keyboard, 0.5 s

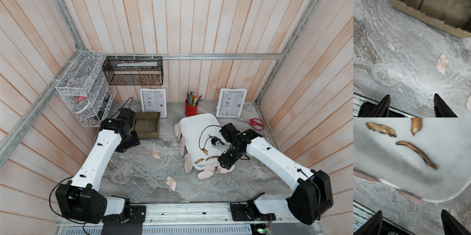R 252 757 329, -2 100 9, 72 -5 69, 81. L -235 686 375, -11 97 23, 91 1 41, 58. Camera 879, -1 78 63, 100 1 0

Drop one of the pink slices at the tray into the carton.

R> d15 f31 s23 i1 e18 j2 z13
